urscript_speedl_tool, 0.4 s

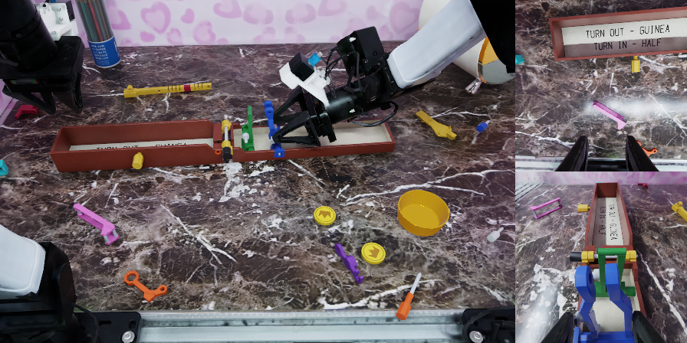R 27 486 579, -93 36 -8, -7 4 100, 49. L -270 346 466, -1 98 21, 100 1 0, 33. Camera 540, -2 72 70, 100 2 0

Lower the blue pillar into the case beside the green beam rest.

speedl(in_tool([-0.002, -0.001, -0.001, 0.00, 0.01, 0.01]), a=5) # right
rq_move(121) # right
speedl(in_tool([0.000, 0.000, 0.000, 0.00, 0.00, 0.00]), a=5) # left
rq_move(164) # left
